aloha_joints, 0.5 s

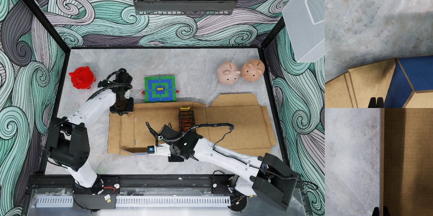R joints 59 93 56 -41 -9 -33, 140 -17 61, -2 28 -96, 100 4 -1, 3. L joints -19 110 79 -58 0 -18, 337 184 60, 2 -1 -100, -1 -100 1, 0. Camera 39 10 893, 35 0 -94, 0 -100 0
[-0.325, 1.917, 1.383, -1.019, 0.001, -0.321, 0.00, 1.035, 1.620, 0.982, -0.708, -0.166, -0.567, 0.03]

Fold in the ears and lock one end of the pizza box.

[-0.359, 1.764, 1.346, -1.138, 0.010, -0.355, 0.00, 1.033, 1.620, 0.971, -0.697, -0.165, -0.572, 0.00]
